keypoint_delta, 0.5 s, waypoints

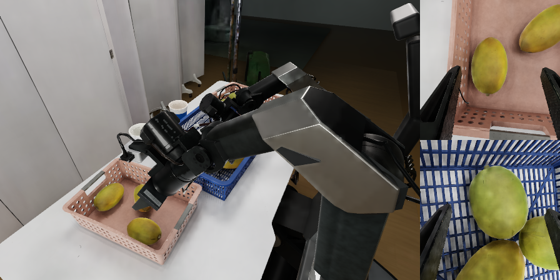R -46 504 544, -61 72 -33, -72 -33 61, 77. L -142 409 324, -64 75 16, 34 9 94, 70. Camera 561, 0 62 79, 100 0 0

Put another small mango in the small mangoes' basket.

R485525495493498505505502497 L500500500501500504498500496
